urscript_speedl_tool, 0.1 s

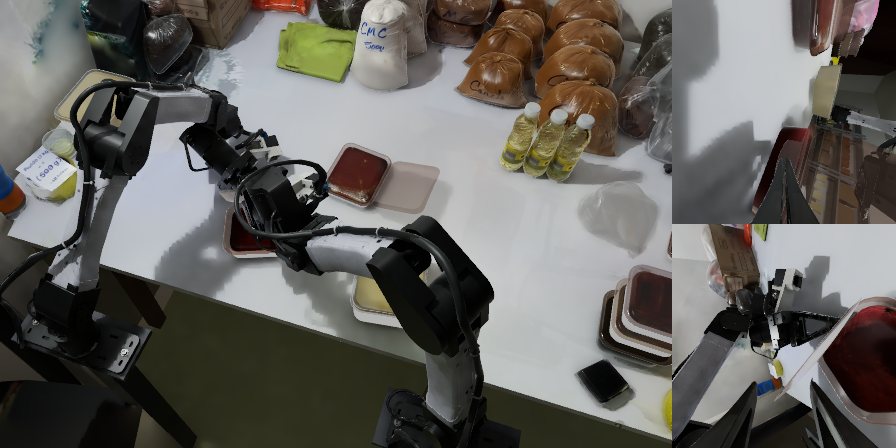R -148 819 598, -45 46 76, 22 89 -41, 50. L -141 930 657, 70 45 -55, 37 -89 -27, 0. Camera 959, 0 84 54, 100 -1 0

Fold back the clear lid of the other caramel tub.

speedl(in_tool([0.036, -0.037, 0.057, -0.07, -0.01, -0.03]), a=5) # right
rq_move(114) # right
speedl(in_tool([0.000, 0.000, 0.000, 0.00, 0.00, 0.00]), a=5) # left
rq_move(255) # left
